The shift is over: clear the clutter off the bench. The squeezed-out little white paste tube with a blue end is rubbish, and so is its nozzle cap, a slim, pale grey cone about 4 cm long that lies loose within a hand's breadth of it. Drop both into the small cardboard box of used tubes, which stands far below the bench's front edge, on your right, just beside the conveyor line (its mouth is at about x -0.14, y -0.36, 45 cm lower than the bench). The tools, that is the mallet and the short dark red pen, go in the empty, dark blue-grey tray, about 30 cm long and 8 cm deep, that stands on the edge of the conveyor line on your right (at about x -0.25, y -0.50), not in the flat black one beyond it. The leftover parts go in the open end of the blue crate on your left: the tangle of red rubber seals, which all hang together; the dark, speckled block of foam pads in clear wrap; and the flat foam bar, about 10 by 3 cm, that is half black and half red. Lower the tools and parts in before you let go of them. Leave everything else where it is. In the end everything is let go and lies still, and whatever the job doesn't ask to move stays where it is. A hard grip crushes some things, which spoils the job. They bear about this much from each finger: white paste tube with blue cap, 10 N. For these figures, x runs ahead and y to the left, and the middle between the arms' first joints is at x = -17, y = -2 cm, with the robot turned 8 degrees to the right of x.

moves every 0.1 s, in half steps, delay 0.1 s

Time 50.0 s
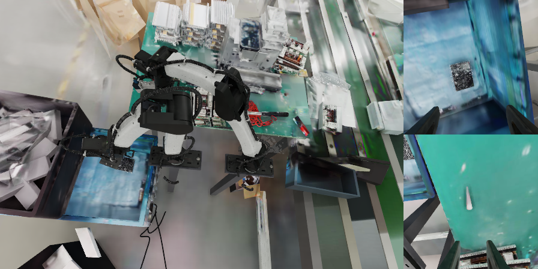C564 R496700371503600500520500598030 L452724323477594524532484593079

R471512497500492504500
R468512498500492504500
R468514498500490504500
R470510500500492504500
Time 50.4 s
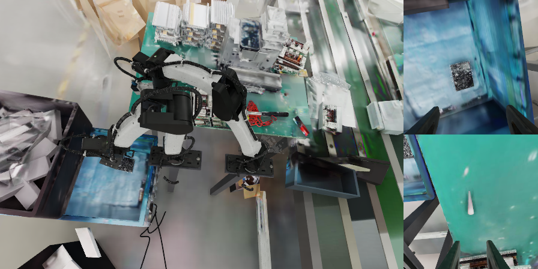C564 R494702370503600499517500598030 L452724323477594524532484593079

R476506499500494504500
R480502498500496504500
R482500498500496504500
R482500498500496504500
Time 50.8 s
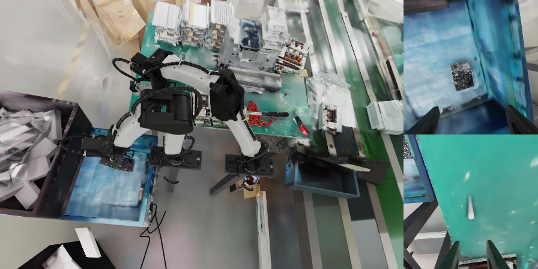C564 R494703370503600499516500599030 L452724323477594524532484593079

R482500498500496504500
R483500496
R490502497
R496502499
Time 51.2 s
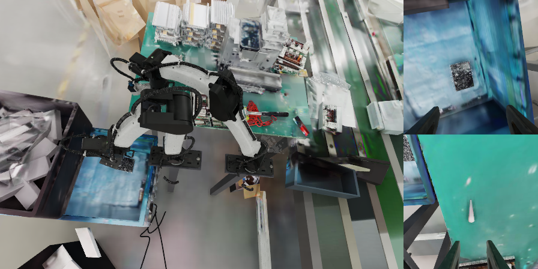C564 R492702370502600500515500599030 L452724323477594524532484593080

hold
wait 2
R502530500500498500500
R506560497
R510566497
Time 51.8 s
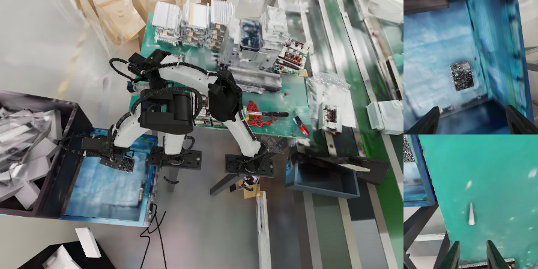C564 R491706370501600500514499599030 L452724323477594524532484593080

R508564497500498500500
R496554502
R498542502
R502528500
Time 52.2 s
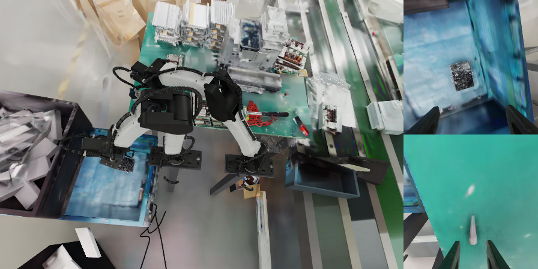C564 R492714370501600500513499599030 L452724323477594524532484593080

R504516500
R508512497
R511514495498500496495
R511514495498500496495
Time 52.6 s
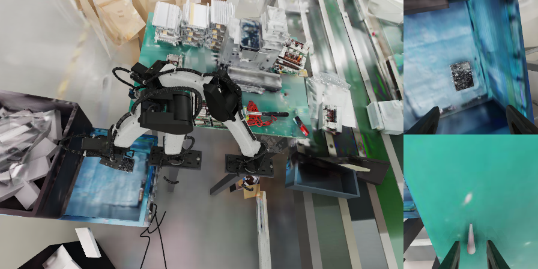C564 R491715371500600501513499599028 L452724323477594524532484593080

R511510495498500496494
R506506497498500498494
R504502500498500498494
R504502500500500498494
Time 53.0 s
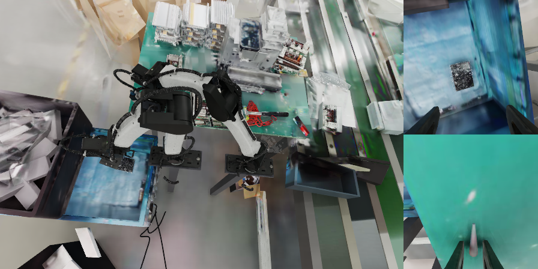C564 R492716370501600500512500599020 L452724323477594524532484593080

R504502501500500498494
R504502500500500498494
R504502500500500498495
R502502500500500498495
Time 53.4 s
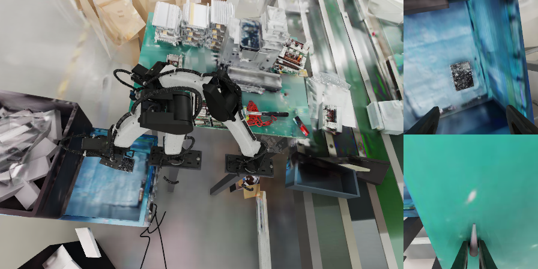C564 R492716370501600500512500599011 L452724323477594524532484593080

R502502500500500498495
R502502500500500498495
R502502498500500498495
R502502500498500498495
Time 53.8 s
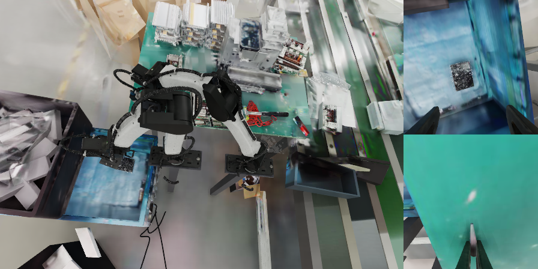C564 R492716370501600500512500599007 L452724323477594524532484593080

R502502500500500498495
R502474500500500498507
R502448498
R504424500
R502404500
